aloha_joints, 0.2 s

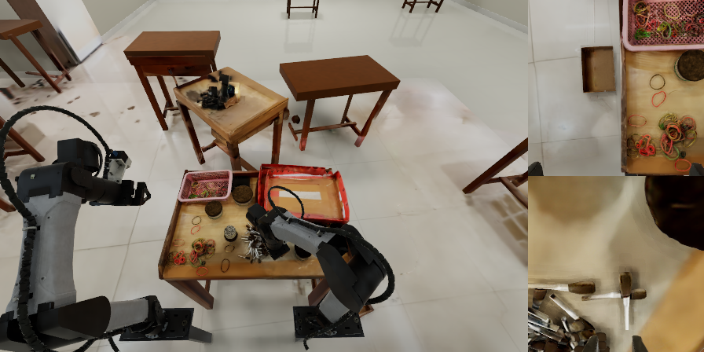R joints 40 93 57 -54 7 102, 217 -115 44, 8 -10 -99, -88 -47 -2, 22. L joints 13 78 98 -83 6 12, 282 317 304, 47 -1 -88, 0 -100 1, 93. Camera -81 -69 816, 65 -1 -76, -1 -100 0
[0.233, 1.360, 1.716, -1.446, 0.113, 0.207, 1.00, 0.697, 1.621, 0.987, -0.939, 0.127, 1.785, 0.24]

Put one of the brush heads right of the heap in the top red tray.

[0.233, 1.360, 1.716, -1.446, 0.113, 0.207, 1.00, 0.702, 1.628, 0.980, -0.962, 0.128, 1.794, 0.23]
